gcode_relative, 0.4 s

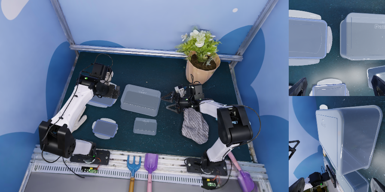R 310 -79 111, 14 89 -44, -8 -43 -90, 89. L 301 227 190, 41 -17 -89, -16 -98 11, 89. Camera -192 21 987, 52 2 -85, 8 -100 2

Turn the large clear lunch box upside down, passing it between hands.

T1 G91 G1 X0.0 Y0.0 Z0.0 A0.1 B0.0 C0.2 S90.6
T2 G91 G1 X0.5 Y-0.1 Z0.2 A0.2 B0.0 C-0.2 S90.6
